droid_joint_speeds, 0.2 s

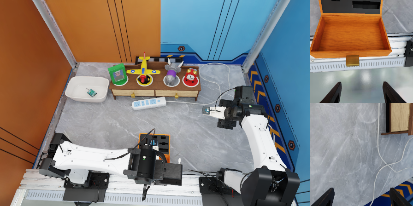R joints -6 68 56 -51 -11 -88, 283 -299 162, 45 15 -88, 89 -11 44, 79. L joints -95 95 92 -82 -8 -92, 1 -5 193, 14 -8 -99, -4 -100 7, 62. Camera -134 -26 905, 54 4 -84, 4 -100 -2

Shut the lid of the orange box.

[0.02, 0.00, 0.00, 0.00, 0.03, 0.04, 0.15, 0.00, 0.01, 0.01, -0.02, 0.00, 0.00, 0.34]
